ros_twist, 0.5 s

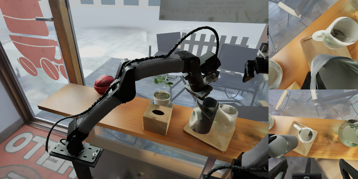R 271 -355 317, 45 -1 -89, 1 -100 1, 92. L 314 -187 179, 37 -39 -84, -72 -70 1, 10. Camera -329 -40 597, 81 23 -54, 27 -96 0

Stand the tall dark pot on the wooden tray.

right_twist: {linear: {x: 0.000, y: 0.000, z: 0.000}, angular: {x: 0.00, y: 0.00, z: 0.00}}
right_gripper: {position: 0.093}
left_twist: {linear: {x: -0.002, y: 0.000, z: 0.000}, angular: {x: 0.00, y: 0.00, z: -0.01}}
left_gripper: {position: 0.000}
